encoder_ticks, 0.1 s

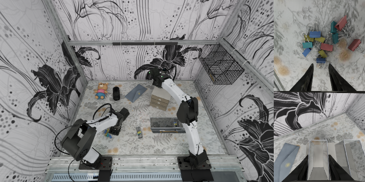R joints 25 134 131 -56 34 42, 547 -153 185, 63 -33 -70, -45 -89 2, 45. L joints -33 89 47 -51 -11 -113, 205 214 40, 9 22 -97, 98 -20 4, 37. Camera -123 51 882, 64 0 -76, -1 -100 0
2329,3577,3535,1414,2436,2526,45,1669,3055,2577,1471,1921,767,37

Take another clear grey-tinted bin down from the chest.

2328,3571,3524,1415,2423,2526,29,1669,3055,2577,1471,1921,767,37
